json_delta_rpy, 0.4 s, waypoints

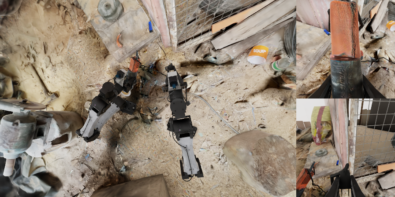R 279 -61 443, 86 50 -11, 50 -86 1, 21. L 204 169 240, 83 -26 -49, -26 -96 6, 52. Camera 158 -122 1091, -5 17 -98, 34 -92 -18

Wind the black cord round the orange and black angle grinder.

{"right": {"position": {"x": 88.1, "y": 111.3, "z": 8.2}, "rotation": {"roll": 1.0, "pitch": -1.6, "yaw": 5.8}, "grip": 0.00}, "left": {"position": {"x": 14.7, "y": 5.0, "z": 13.6}, "rotation": {"roll": 1.7, "pitch": -3.4, "yaw": 7.3}, "grip": 0.11}}
